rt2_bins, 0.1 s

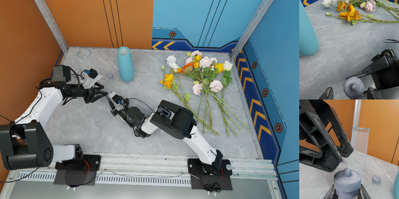R 295 182 124, 68 71 15, 71 -70 11, 25. L 296 206 169, 38 -77 -51, -86 -50 10, 43. Camera -139 -12 837, 51 0 -86, 3 -100 2

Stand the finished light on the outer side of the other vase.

0 128 128 128 128 128 128 255 128 127 126 128 128 128 135
